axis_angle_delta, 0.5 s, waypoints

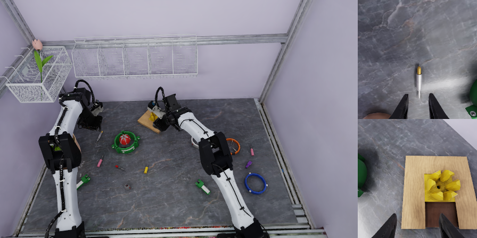R 547 38 58, 39 56 -73, 83 -56 1, 57. L 511 348 59, 13 -3 -99, -21 -98 0, 28. Camera -106 -60 888, 63 -1 -78, -2 -100 -1

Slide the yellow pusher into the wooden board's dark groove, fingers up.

right position: -0.3 0.8 -3.4; rotation: -0.69 0.72 -0.07 3.5; gripper: 5.8
left position: 0.0 0.0 0.0; gripper: 2.9
